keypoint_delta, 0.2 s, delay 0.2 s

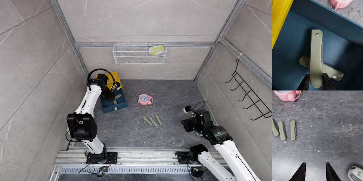R 323 707 324, -16 77 62, 97 0 26, 33. L -186 678 496, 22 94 26, 72 3 -69, 22. Camera 875, -1 76 65, 100 1 0

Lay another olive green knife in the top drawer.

R500500500504500501496500499 L500498500492500510509500494
